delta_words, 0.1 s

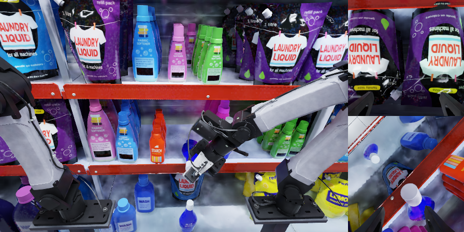R 86 460 467, -37 86 36, -70 -51 49, 59. L -562 294 418, -1 56 83, -100 0 -1, 92. Camera 519, 1 49 87, 100 -1 0

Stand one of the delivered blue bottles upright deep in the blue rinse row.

R left 5 up 4 away 3 tipnear 1 ccw 12 tipright 3 close 1 L right 0
